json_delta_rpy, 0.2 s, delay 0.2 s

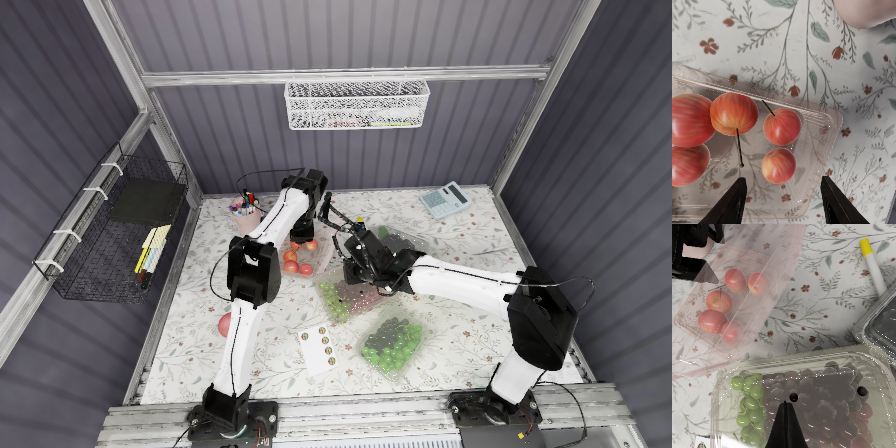R 330 10 138, 58 31 -76, 25 -95 -20, 0. L 478 161 102, 22 20 -95, 97 4 23, 55. Camera -127 64 870, 64 -2 -77, -4 -100 -1

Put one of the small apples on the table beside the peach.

{"left": {"position": {"x": 0.2, "y": 0.4, "z": -0.3}}}
